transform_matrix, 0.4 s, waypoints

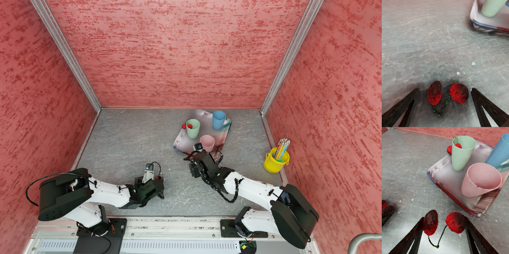R 268 -108 117, 70 27 -67, 35 -94 0, 72. L 219 120 25, 77 -5 -64, -9 -100 -2, 94. Camera -147 -69 895, 63 0 -77, 1 -100 1
right matrix: 0.625 0.354 0.695 0.268 0.235 -0.935 0.266 -0.108 0.744 -0.003 -0.668 0.117; gripper: 0.072
left matrix: 0.637 -0.086 0.766 0.219 -0.074 -0.996 -0.050 0.120 0.767 -0.025 -0.641 0.025; gripper: 0.094

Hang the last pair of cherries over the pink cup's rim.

right matrix: 0.625 0.354 0.696 0.268 0.234 -0.935 0.265 -0.108 0.744 -0.003 -0.668 0.116; gripper: 0.061
left matrix: 0.645 -0.103 0.758 0.222 -0.067 -0.995 -0.078 0.114 0.762 0.000 -0.648 0.024
